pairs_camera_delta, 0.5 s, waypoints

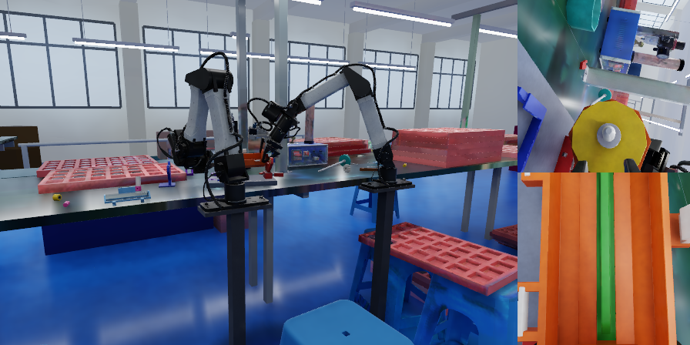R 17 -66 1352, -54 79 29, -15 -43 89, 68. L -179 -47 1294, 51 1 86, -6 -100 5, 21. Camera 288, 0 -98 -18

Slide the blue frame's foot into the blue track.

R: grip=-40 | L: position x=-50 y=-24 z=+0 rotation rx=-4.9 ry=-8.4 rz=+17.7 grip=+1
